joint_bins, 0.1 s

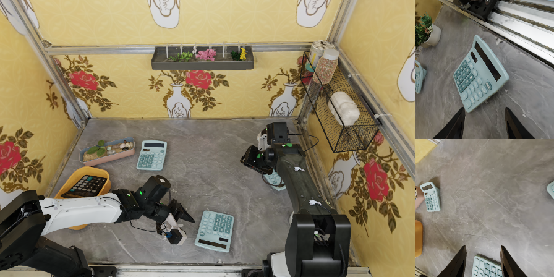R joints 0 80 65 -45 -24 21, 339 -237 181, 46 41 -79, -12 -85 -51, 40. L joints -52 87 42 -10 34 84, 145 -23 87, -12 -73 -68, -59 60 -54, 48. Camera -149 -120 859, 67 3 -75, 2 -100 -3

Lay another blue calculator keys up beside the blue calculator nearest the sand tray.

128 128 128 128 128 128 113 127 128 127 130 129 131 134
